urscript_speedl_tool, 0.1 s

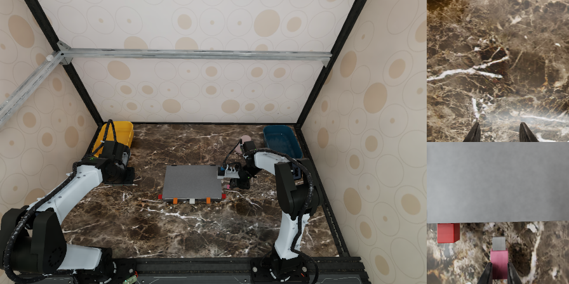R 100 840 457, -46 89 -2, 0 2 100, 15. L -337 761 437, -2 93 37, 100 1 3, 35. Camera 875, 2 76 65, 100 -2 0

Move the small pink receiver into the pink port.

speedl(in_tool([0.154, -0.013, -0.010, -0.28, -0.56, 1.34]), a=5) # right
rq_move(233) # right
speedl(in_tool([0.002, 0.007, -0.001, 0.00, 0.00, 0.00]), a=5) # left
rq_move(156) # left
